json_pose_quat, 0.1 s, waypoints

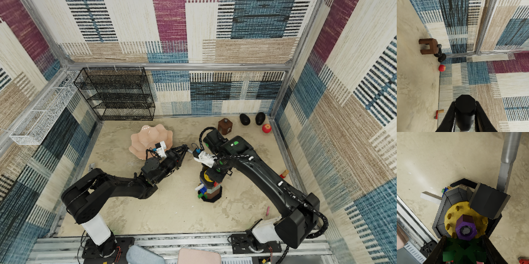R 218 -139 200, 14 18 -97, 82 -58 1, 42. L 357 -14 192, 75 -66 5, -8 -2 100, 20. Camera -132 -73 893, 64 -1 -77, -3 -100 -1
{"right": {"position": [0.218, -0.139, 0.200], "rotation": [0.048, -0.881, -0.458, -0.106], "gripper": 0.042}, "left": {"position": [0.357, -0.014, 0.192], "rotation": [0.650, 0.639, 0.262, 0.318], "gripper": 0.020}}

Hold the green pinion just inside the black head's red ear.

{"right": {"position": [0.222, -0.134, 0.202], "rotation": [0.052, -0.875, -0.467, -0.116], "gripper": 0.031}, "left": {"position": [0.332, -0.044, 0.203], "rotation": [0.694, 0.648, 0.189, 0.249], "gripper": 0.007}}
